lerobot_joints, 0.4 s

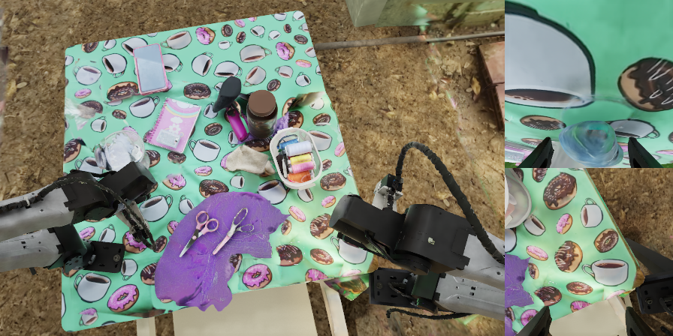R joints 69 67 59 -75 11 86, 100 -228 139, 23 3 -97, -28 -95 -9, 67. L joints -48 66 27 -43 -21 101, 161 311 17, 35 14 -93, -53 85 -7, 67. Camera -17 -24 810, 33 4 -94, 10 -99 -1
{"right_j1.pos": 69.3, "right_j2.pos": 67.4, "right_j3.pos": 58.6, "right_j4.pos": -74.8, "right_j5.pos": 11.4, "right_j6.pos": 85.8, "right_grip.pos": 72, "left_j1.pos": -47.5, "left_j2.pos": 65.8, "left_j3.pos": 27.3, "left_j4.pos": -43.3, "left_j5.pos": -20.6, "left_j6.pos": 101.0, "left_grip.pos": 72}

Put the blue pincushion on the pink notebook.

{"right_j1.pos": 69.3, "right_j2.pos": 67.4, "right_j3.pos": 58.6, "right_j4.pos": -74.8, "right_j5.pos": 11.4, "right_j6.pos": 85.8, "right_grip.pos": 72, "left_j1.pos": -47.0, "left_j2.pos": 66.3, "left_j3.pos": 27.4, "left_j4.pos": -43.1, "left_j5.pos": -19.5, "left_j6.pos": 101.1, "left_grip.pos": 73}
